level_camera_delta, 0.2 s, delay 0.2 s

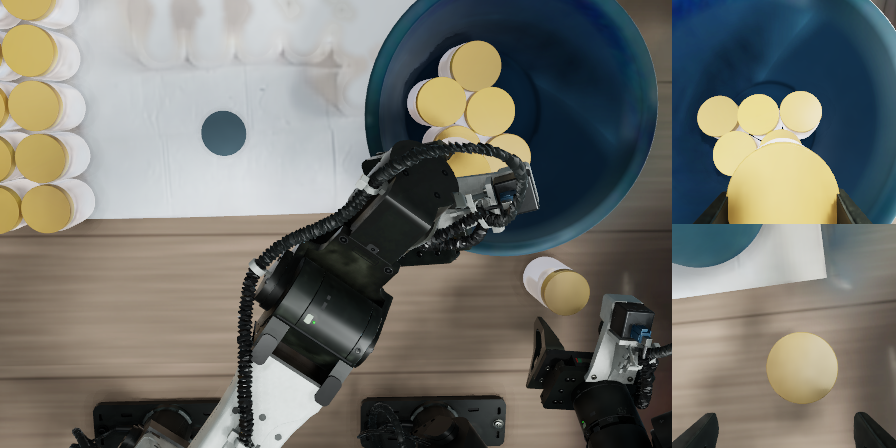R 297 717 -254, 0 87 49, 99 5 -10, 74. L 135 628 -70, 62 75 23, 31 3 -95, 54. Camera 855, 3 98 -18, 100 -3 0

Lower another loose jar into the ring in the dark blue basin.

R510503505508501493501 L518511510507500500488
